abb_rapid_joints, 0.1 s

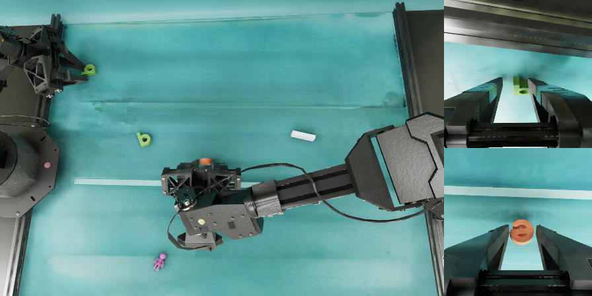R joints 12 48 -25 -35 79 -68, 10 51 21, 57 -3 -82, 1 100 -3, 23. L joints 88 0 59 -56 35 -57, 235 357 15, 11 -48 -87, 98 21 1, 23. Camera -137 11 692, 27 1 -96, 0 -100 -1
T_ROB_R: MoveAbsJ [12.1,48.2,-25.2,-34.6,79.3,-68.1], vmax, fine, tool0;
T_ROB_R: g_MoveTo 22.5;
T_ROB_L: MoveAbsJ [88.1,0.4,59.5,-55.7,35.4,-56.7], vmax, fine, tool0;
T_ROB_L: g_MoveTo 23.3;

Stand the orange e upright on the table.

T_ROB_R: MoveAbsJ [12.1,47.5,-26.1,-35.1,78.8,-67.5], vmax, fine, tool0;
T_ROB_R: g_MoveTo 16.1;
T_ROB_L: g_MoveTo 22.4;
